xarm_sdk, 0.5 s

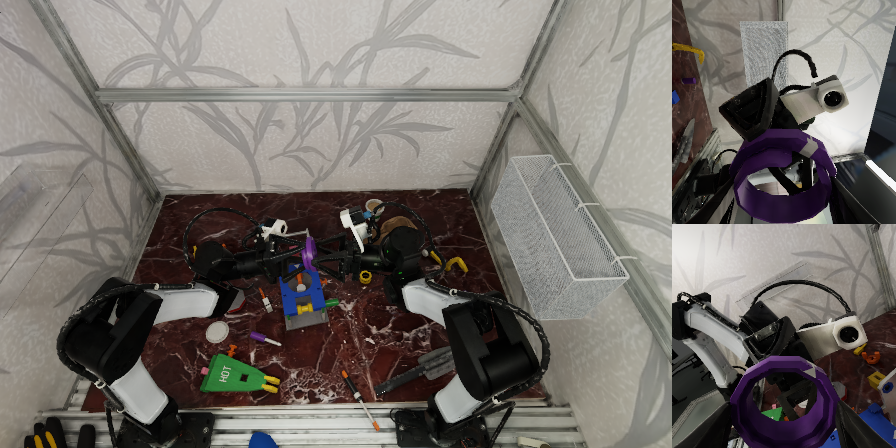R 298 -35 272, 5 100 6, 87 -2 -48, 75. L 298 -1 268, 8 -98 16, -1 16 99, 63. Camera -121 -72 892, 63 0 -78, -1 -100 0
right.set_servo_cartesian([297.9, -35.1, 271.8, -82.9, -60.8, -9.3])
right.set_gripper_position(681)
left.set_servo_cartesian([297.6, -1.4, 268.0, 80.5, 0.3, 4.4])
left.set_gripper_position(574)

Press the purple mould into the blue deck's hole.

right.set_servo_cartesian([298.1, -35.0, 271.5, -83.1, -60.6, -9.2])
right.set_gripper_position(315)
left.set_servo_cartesian([299.8, 2.1, 263.8, 80.6, 0.8, 4.9])
left.set_gripper_position(672)
